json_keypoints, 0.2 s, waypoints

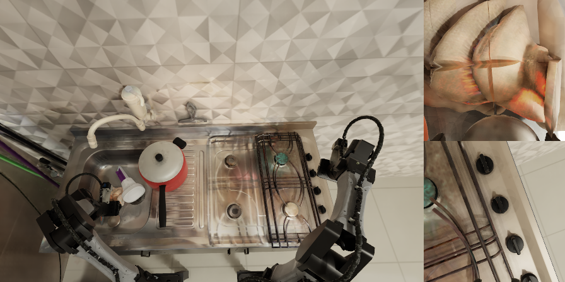R 361 -439 311, 38 -14 -92, -35 -94 0, 21. L 315 465 31, 30 -1 -95, -1 -100 1, 69. Camera 73 -30 1094, 48 1 -88, -2 -100 -3
{"right": {"points": [315.7, -422.4, 420.8, 368.1, -419.6, 310.9, 353.8, -458.2, 310.8]}, "left": {"points": [279.1, 465.9, 145.4, 314.4, 420.6, 31.1, 315.3, 509.2, 30.6]}}

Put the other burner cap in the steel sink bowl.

{"right": {"points": [315.7, -423.0, 421.1, 367.9, -419.7, 311.1, 353.4, -459.0, 311.0]}, "left": {"points": [279.9, 467.8, 147.0, 317.2, 422.3, 33.2, 317.8, 511.8, 32.8]}}
